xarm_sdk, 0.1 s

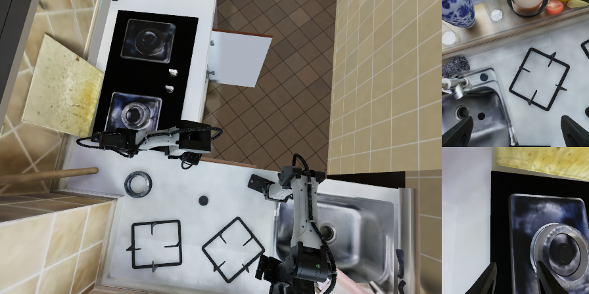R 50 -486 116, -7 -63 -77, -95 -20 25, 43. L 275 273 328, 50 2 -87, -2 -100 -3, 94. Camera 53 3 1070, -14 -6 -99, -38 92 0
right.set_servo_cartesian([50.4, -486.0, 115.8, 161.8, -35.9, -66.9])
right.set_gripper_position(389)
left.set_servo_cartesian([275.0, 272.7, 328.4, -177.8, -29.7, -2.1])
left.set_gripper_position(850)

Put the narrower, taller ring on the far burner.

right.set_servo_cartesian([83.5, -448.8, 108.9, 167.5, -33.6, -62.2])
right.set_gripper_position(394)
left.set_servo_cartesian([274.9, 272.6, 328.5, -177.8, -29.7, -2.1])
